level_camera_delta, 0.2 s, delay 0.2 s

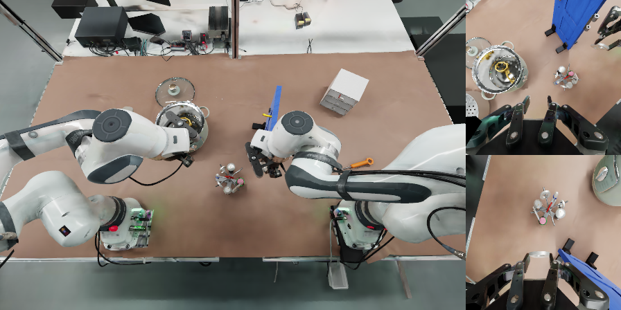R 129 730 222, -6 100 -1, -35 -2 94, 44. L -179 645 236, 15 97 19, 75 1 -66, 43. Camera 935, -1 94 35, 100 1 0

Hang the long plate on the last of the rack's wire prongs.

R447541522497496503460 L500500500500500500501
